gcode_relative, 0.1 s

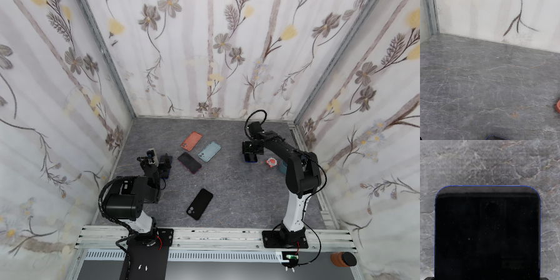R 444 -191 65, 32 0 -95, 0 -100 0, 71. L 367 331 96, 96 15 -22, 17 -98 8, 95. Camera -109 72 891, 60 -3 -80, 1 -100 4

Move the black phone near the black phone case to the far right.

T1 G91 G1 X13.9 Y-16.4 Z-3.4 A-0.1 B-0.7 C-5.1 S65.0
